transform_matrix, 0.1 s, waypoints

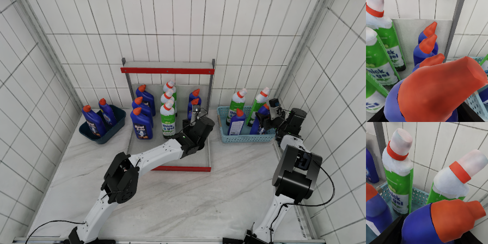R 550 -437 192, 91 34 -24, 39 -90 18, 61. L 489 -108 197, 94 -1 -35, -1 -100 2, 67. Camera -116 -57 900, 65 1 -76, 1 -100 0
right matrix: 0.153 0.388 0.909 0.550 0.259 -0.904 0.342 -0.437 0.954 0.183 -0.238 0.192; gripper: 0.061
left matrix: 0.348 -0.005 0.938 0.489 0.016 -1.000 -0.011 -0.108 0.937 0.019 -0.348 0.197; gripper: 0.067

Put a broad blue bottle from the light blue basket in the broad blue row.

right matrix: 0.076 0.376 0.924 0.550 0.286 -0.895 0.341 -0.437 0.955 0.238 -0.176 0.226; gripper: 0.021
left matrix: 0.349 -0.009 0.937 0.489 0.010 -1.000 -0.014 -0.108 0.937 0.014 -0.349 0.195; gripper: 0.027
